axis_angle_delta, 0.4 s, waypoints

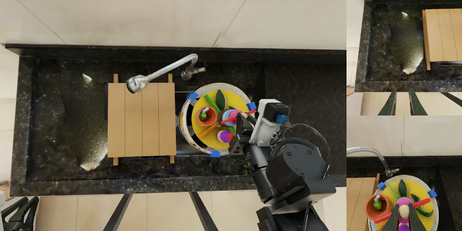R 488 -214 288, 80 -1 -60, 0 -100 1, 16. L 288 308 261, 57 0 -82, 0 -100 0, 22. Camera 459 -10 692, 8 -7 -99, -1 -100 6

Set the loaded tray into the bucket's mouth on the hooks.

right position: 0.2 0.3 -1.8; rotation: -0.05 1.00 -0.04 0.7; gripper: 0.0
left position: 0.0 0.0 0.0; gripper: 2.2
